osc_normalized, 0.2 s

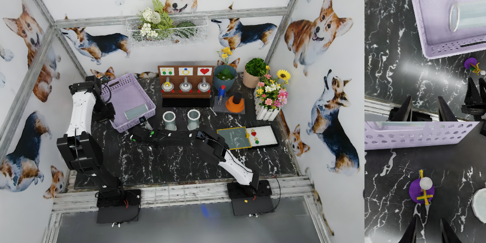R 298 156 44, 59 15 -80, 36 -93 9, 29. L 317 337 191, 8 1 -100, 33 -94 2, 32. Camera -197 1 977, 52 -1 -85, -6 -100 -2

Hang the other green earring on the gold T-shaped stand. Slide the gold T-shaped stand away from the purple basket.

[-0.042, -0.183, 0.055, -0.051, 0.022, 0.012, 0.36, 0.038, -0.091, -0.049, -0.009, 0.003, 0.090, 0.31]
